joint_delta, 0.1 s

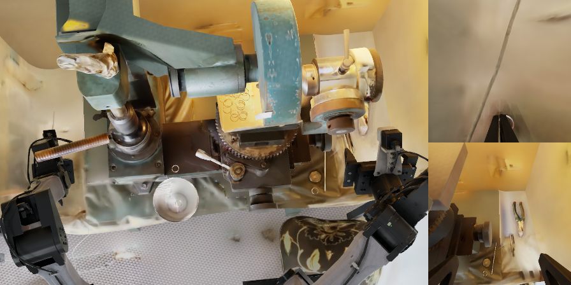R joints -53 68 75 -54 -40 -35, 269 -402 306, 83 -1 -56, -2 -100 -1, 92. L joints 13 119 54 2 -11 12, 390 354 -60, 38 29 -88, 9 -96 -27, 3. Camera 35 -55 1367, 26 -3 -97, -10 -99 0

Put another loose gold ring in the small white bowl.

L508451458519527476497
